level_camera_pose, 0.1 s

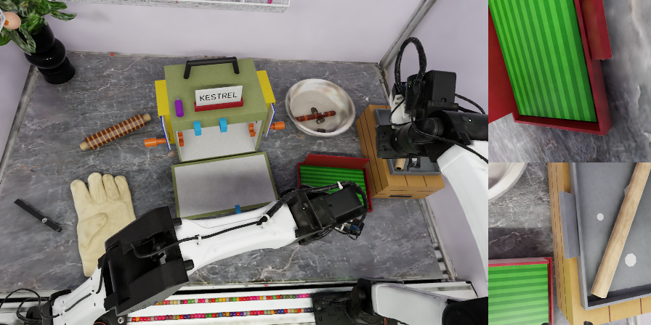R 383 533 327, 30 86 42, 95 -30 -7, 18. L 215 657 230, 29 80 52, -26 59 -76, 19. Camera 734, 8 89 45, 100 -9 0
R596633332530586542595470493018 L554664308529580552474559424019

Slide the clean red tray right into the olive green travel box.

R595627334523578558597479490018 L563663305536572560487567427018
